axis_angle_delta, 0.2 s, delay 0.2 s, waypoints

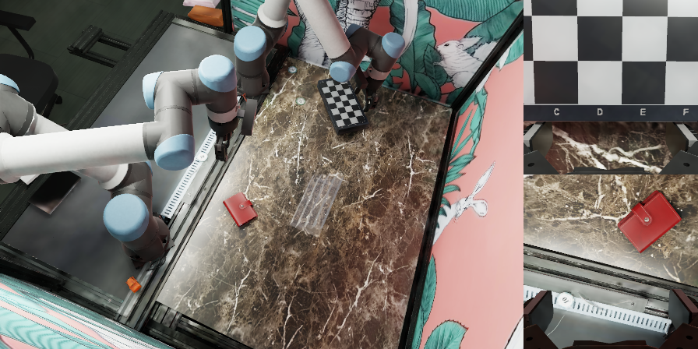R 167 -87 292, -2 0 -100, 31 -95 -1, 85. L 437 461 23, -11 -9 -99, -65 76 0, 85. Camera 488 -523 1135, -20 42 -89, 90 44 0

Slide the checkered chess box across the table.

right position: 0.0 0.0 0.0
left position: -0.4 -0.2 2.0; rotation: -0.34 0.00 -0.94 1.2
